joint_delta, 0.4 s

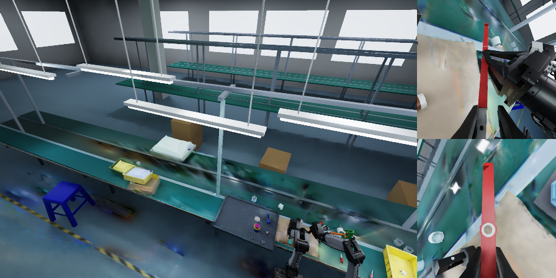R joints 32 107 64 -2 29 77, 439 -11 94, 77 -7 -64, -56 -57 -60, 18. L joints 0 96 42 13 55 -23, 365 65 115, 42 -82 -39, -31 -54 78, 26. Camera -861 589 1754, 80 25 -54, 30 -95 0

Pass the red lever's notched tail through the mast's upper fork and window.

R507497497509488498482 L485530513516483491499
